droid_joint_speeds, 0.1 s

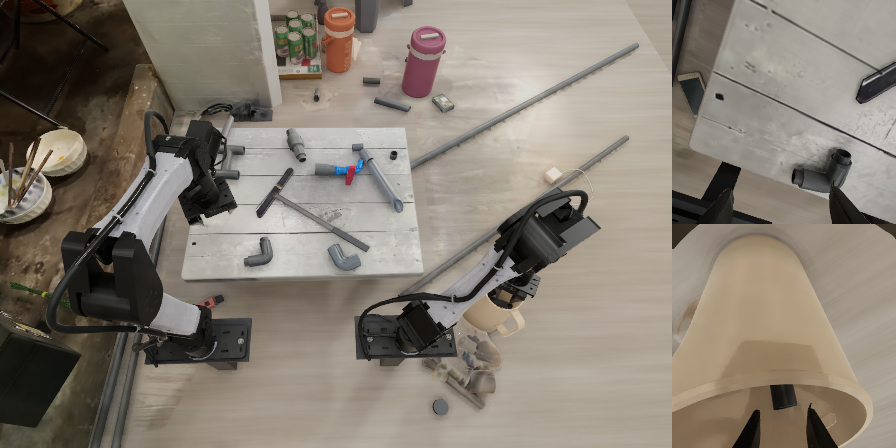R joints -60 126 63 -36 14 -25, 122 -518 194, -26 -1 -97, -54 -83 15, 28. L joints -9 83 67 -70 -2 -34, 255 199 414, 8 4 -100, 43 -90 0, 58. Camera -178 -49 1177, 47 -3 -88, -3 -100 2

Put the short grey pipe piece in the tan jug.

[-0.01, -0.39, 0.08, -0.37, -0.02, -0.02, 0.59, 0.00, 0.00, 0.00, 0.00, 0.00, 0.00, 0.36]
